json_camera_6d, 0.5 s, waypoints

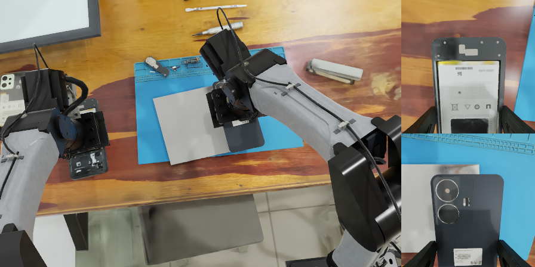R 76 -49 842, 1 13 99, 97 -23 2, 73. L -240 6 838, -2 4 100, 97 -23 3, 76. Camera 845, -6 -36 -93
{"right": {"position": [0.076, -0.049, 0.842], "rotation": [-0.231, -0.965, 0.126, 0.973, -0.230, 0.023], "gripper": 0.073}, "left": {"position": [-0.240, 0.006, 0.838], "rotation": [-0.226, -0.973, 0.035, 0.974, -0.225, 0.025], "gripper": 0.076}}

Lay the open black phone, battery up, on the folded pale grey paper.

{"right": {"position": [0.062, -0.054, 0.878], "rotation": [-0.230, -0.965, 0.122, 0.973, -0.228, 0.029], "gripper": 0.062}, "left": {"position": [-0.240, 0.006, 0.838], "rotation": [-0.228, -0.973, 0.037, 0.974, -0.227, 0.021], "gripper": 0.066}}
